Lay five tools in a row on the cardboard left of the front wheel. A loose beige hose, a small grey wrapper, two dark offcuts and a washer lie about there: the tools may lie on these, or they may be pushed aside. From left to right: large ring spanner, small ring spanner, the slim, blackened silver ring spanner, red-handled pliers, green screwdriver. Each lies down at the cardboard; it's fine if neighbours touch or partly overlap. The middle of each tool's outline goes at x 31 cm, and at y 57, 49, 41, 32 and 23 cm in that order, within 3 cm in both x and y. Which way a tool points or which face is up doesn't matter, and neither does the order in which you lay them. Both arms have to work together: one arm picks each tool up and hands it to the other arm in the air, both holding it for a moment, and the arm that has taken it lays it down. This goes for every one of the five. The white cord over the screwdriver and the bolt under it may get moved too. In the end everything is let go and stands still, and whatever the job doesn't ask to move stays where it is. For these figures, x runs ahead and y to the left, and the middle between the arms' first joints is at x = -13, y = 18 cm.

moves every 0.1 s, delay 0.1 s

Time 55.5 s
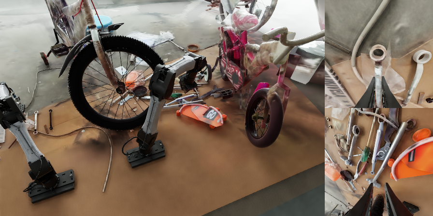C546 R532713489485597521554526420027 L290744457499600500594501534014

R519543555495526502500 L501506500
R515537543496522501500 L501506500
R512532537497519500500 L501506500
R508525525497514499500 L501506500
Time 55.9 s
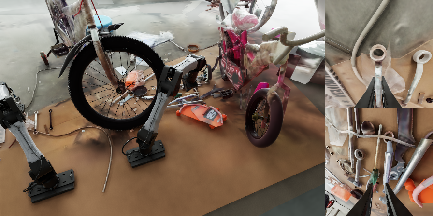C546 R537727508486597522535525410027 L290744457499600500594501534014

R506520518497510499500 L501506500
R504513509497507499500 L501506500
R504508503497505498500 L501506500
R502506498497504498500 L501506500
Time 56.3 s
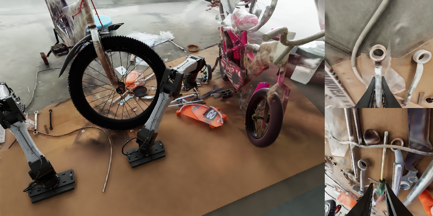C546 R538732514486596523527526407027 L290744457499600500594501533014

R502505498497503498500 L501506500
R502505497497502498500 L501506500
R501505497496502498500 L501506500
R501505497497502498500 L501506500
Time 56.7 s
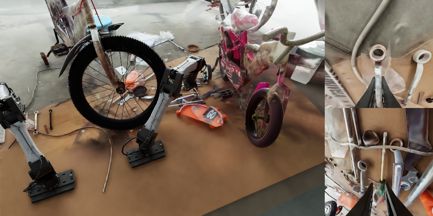C546 R539732514487597522526525407027 L290744457499600500594501533014

R500504498 L501506500
R500504498 L501506500
R500504498 L501506500
R499504498 L501506500
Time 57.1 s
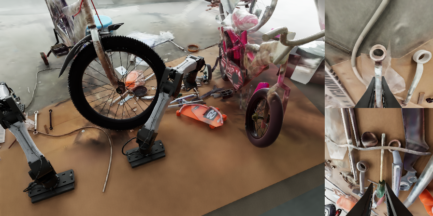C546 R539733514489597521525523406027 L290744457499600500594501533014

R499502499 L501506500
R499502499 L501506500
L501506500
L501506500
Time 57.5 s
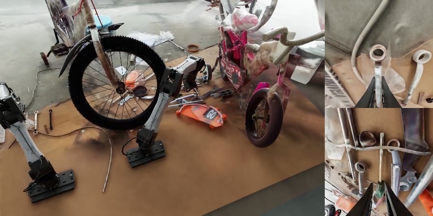C546 R539734513489597520525522406027 L290744457499600500594501533014

L501506500
L501506500
L501506500
R509504507502501494500 L501502499
R518508513504503488500 L502498498498501498490
R516515513503504485500 L501498499499501499490
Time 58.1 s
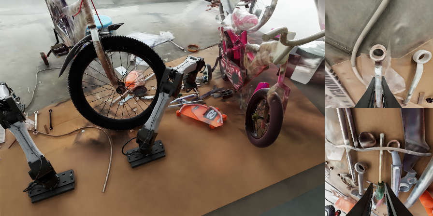C546 R540735514491597520525522406027 L290744457499600500594501533014

R511517511501504483500 L500498500
R505514509501502488500 L500499499500500500514
R502507508503501492500 L501499499500500500506
R504502506503501496500 L501498500500500500513
